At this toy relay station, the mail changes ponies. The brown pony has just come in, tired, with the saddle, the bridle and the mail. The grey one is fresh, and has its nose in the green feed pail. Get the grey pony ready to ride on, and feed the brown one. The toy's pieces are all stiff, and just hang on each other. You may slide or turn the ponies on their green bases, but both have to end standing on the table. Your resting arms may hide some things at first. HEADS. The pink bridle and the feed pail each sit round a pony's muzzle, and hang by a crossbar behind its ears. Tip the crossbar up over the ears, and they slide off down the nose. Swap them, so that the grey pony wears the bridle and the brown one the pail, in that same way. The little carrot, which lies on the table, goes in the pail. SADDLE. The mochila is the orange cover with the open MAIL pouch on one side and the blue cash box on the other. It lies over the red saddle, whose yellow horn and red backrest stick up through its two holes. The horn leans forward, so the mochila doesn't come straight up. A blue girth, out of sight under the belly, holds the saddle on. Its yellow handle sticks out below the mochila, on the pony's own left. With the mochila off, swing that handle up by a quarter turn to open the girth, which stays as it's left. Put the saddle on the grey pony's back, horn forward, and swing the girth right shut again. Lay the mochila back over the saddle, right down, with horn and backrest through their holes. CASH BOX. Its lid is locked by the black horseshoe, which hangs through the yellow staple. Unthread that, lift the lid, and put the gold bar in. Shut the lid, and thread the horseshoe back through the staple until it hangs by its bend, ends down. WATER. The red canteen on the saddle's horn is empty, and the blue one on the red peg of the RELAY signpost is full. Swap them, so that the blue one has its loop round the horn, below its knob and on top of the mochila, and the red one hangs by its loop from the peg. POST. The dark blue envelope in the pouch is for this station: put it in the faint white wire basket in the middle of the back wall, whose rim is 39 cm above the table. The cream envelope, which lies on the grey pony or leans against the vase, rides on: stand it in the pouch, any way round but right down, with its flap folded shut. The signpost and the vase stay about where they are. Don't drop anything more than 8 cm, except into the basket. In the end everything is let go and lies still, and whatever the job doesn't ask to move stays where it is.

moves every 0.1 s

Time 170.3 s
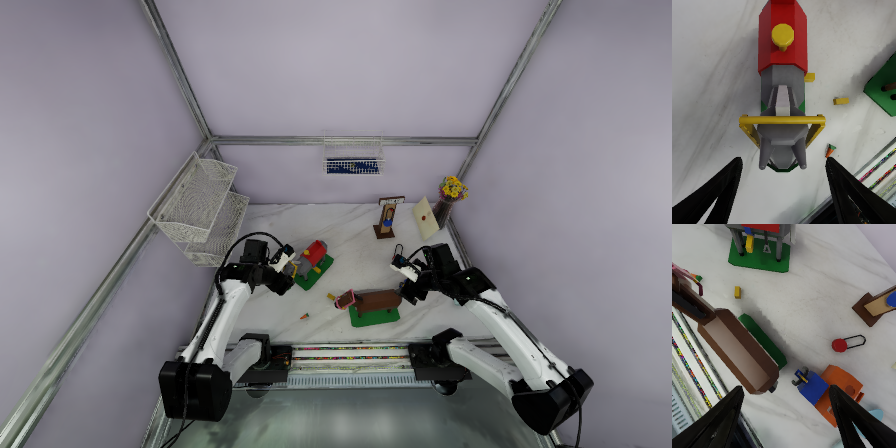C551 R559678332458583537554490584084 L457687341531587539579500438085

L505508513504498499500
L504505511503498499500
L504504509502498500500
L503504508
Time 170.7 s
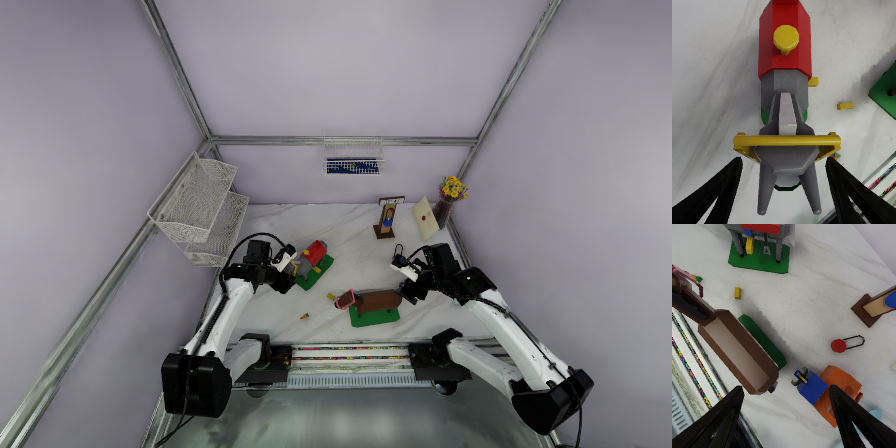C551 R559678332458583537554489584084 L458690343532586541579500438085

L503506507
L503507507
L503504505501499500500
L503501504
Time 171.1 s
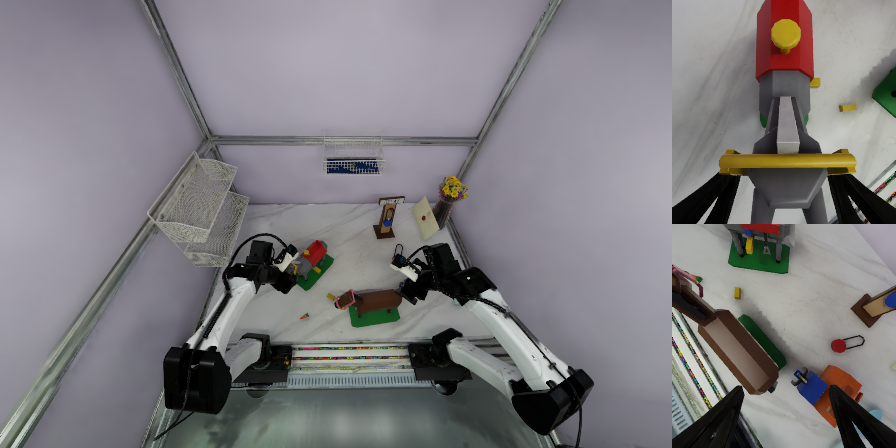C551 R559678332458583537554489584084 L459692344532586541579500438085

L502498503
L502499502
L501499502
L501499502
hold
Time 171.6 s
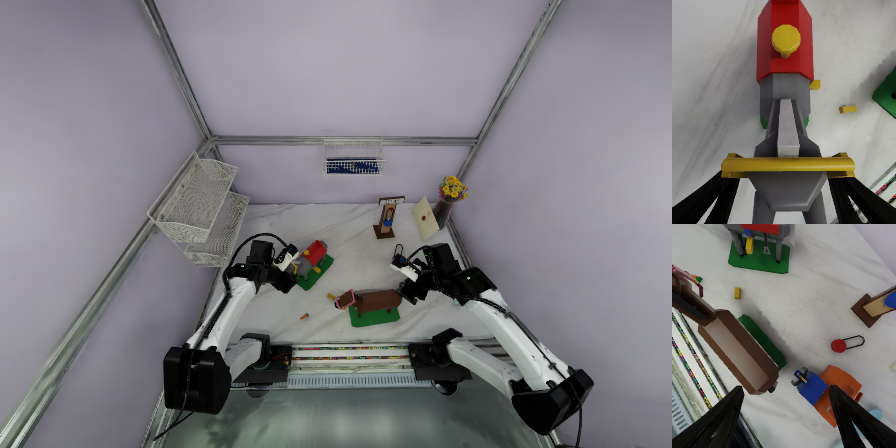C551 R559678332458583537554489584084 L459692345532585541579500438085

L501499501501499500460
L500499501501499500460
L500500501501499500460
L500500500500500500460
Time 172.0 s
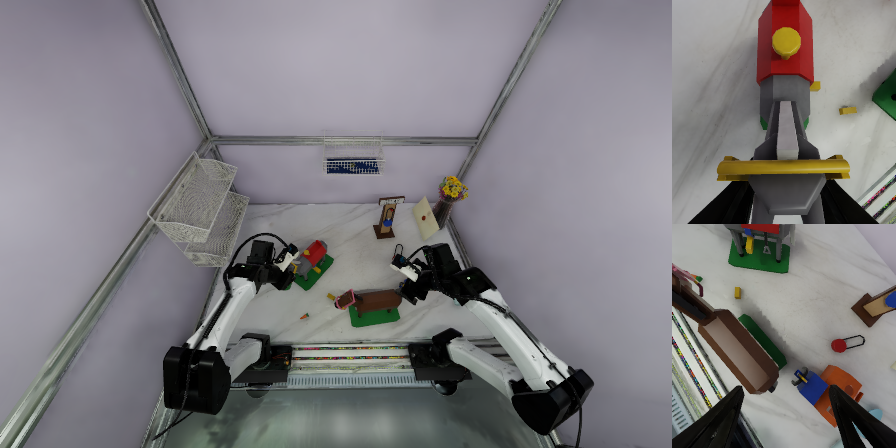C551 R559678332458583537554490584084 L460692345532585542579500439053

L499500500501500500460
L499500500501500500460
hold
hold
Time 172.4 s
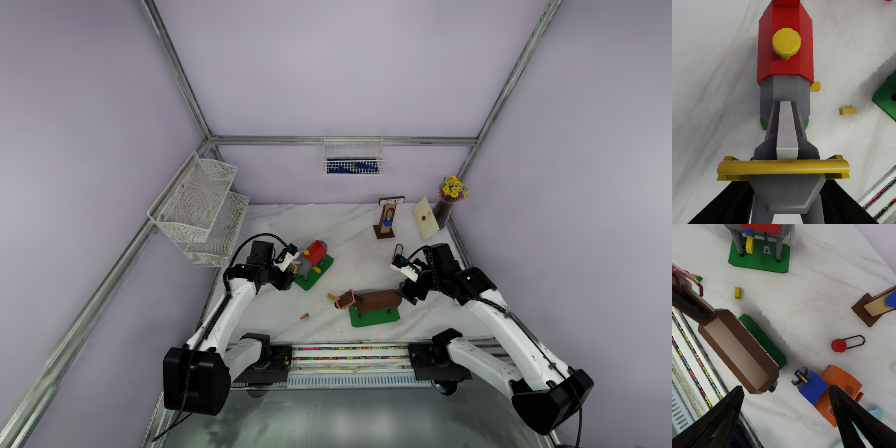C551 R559678332458583537554490584084 L460691345532585542579500439053

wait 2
L499493500503500498490
L498487499506501497490
L498484499509501494490
L500484498511502492490
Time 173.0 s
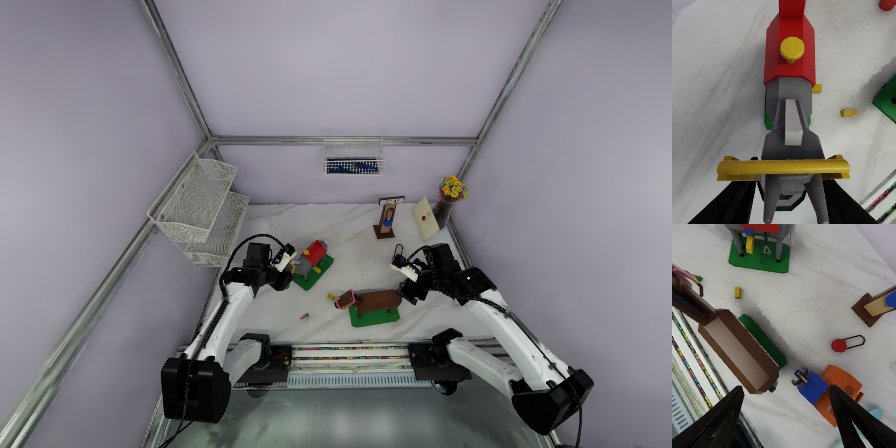C551 R559678332458583537554490584084 L458690345532583546580502441053

L503487498512503490490
L504489499513504490490
L505489501513504490490
L505489502514504490490
